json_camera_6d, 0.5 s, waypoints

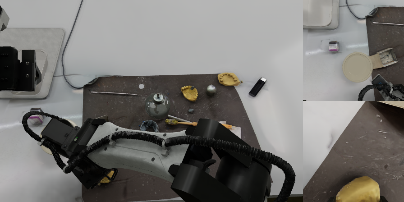R -134 174 680, -11 40 91, 71 -61 36, 41. L -260 -44 492, 1 6 100, 100 -2 -1, 94. Camera 702, 0 -51 -86
{"right": {"position": [-0.134, 0.174, 0.680], "rotation": [-0.698, -0.682, 0.218, 0.707, -0.611, 0.356], "gripper": 0.041}, "left": {"position": [-0.260, -0.044, 0.492], "rotation": [-0.017, -0.998, 0.063, 1.000, -0.018, -0.011], "gripper": 0.094}}

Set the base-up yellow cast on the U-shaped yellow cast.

{"right": {"position": [-0.093, 0.118, 0.590], "rotation": [-0.756, -0.641, 0.132, 0.631, -0.660, 0.408], "gripper": 0.036}, "left": {"position": [-0.260, -0.044, 0.492], "rotation": [-0.017, -0.998, 0.063, 1.000, -0.018, -0.011], "gripper": 0.094}}
